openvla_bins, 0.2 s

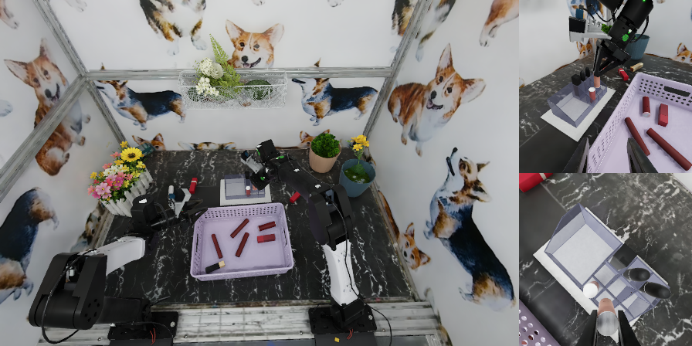R -18 31 988, -42 26 87, 64 -59 49, 18. L -201 112 845, 82 -29 50, 56 63 -55, 35. Camera 889, 0 -64 -77

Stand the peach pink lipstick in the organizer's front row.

128 129 130 128 128 128 11 128 128 128 128 128 128 96
